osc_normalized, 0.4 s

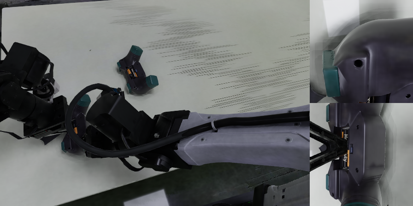R 248 22 61, 38 51 -77, 5 -84 -53, 37. L 306 75 36, 3 -40 -92, 3 -91 40, 8. Camera 56 -9 562, 46 -24 -86, -25 -96 14

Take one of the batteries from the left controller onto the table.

[-0.006, -0.010, -0.018, -0.015, 0.011, -0.003, 0.34, 0.007, 0.001, 0.014, 0.006, -0.016, 0.003, 1.00]
